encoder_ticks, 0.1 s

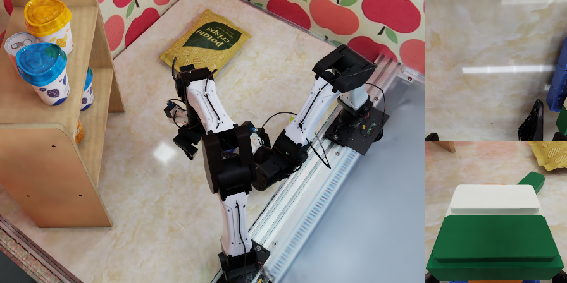R joints 78 114 53 -11 69 71, 222 -2 37, 93 -9 -35, -9 -100 1, 91. L joints -36 111 96 -81 2 -34, 270 98 114, -10 5 -99, -6 -100 -4, 92. Camera -135 607 1170, 31 -43 -85, -80 -59 1
2938,3350,2654,1919,2830,2856,91,1638,3306,3135,1129,2069,1666,92

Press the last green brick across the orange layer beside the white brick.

2938,3344,2657,1909,2828,2857,93,1722,3236,3078,1177,2055,1777,93
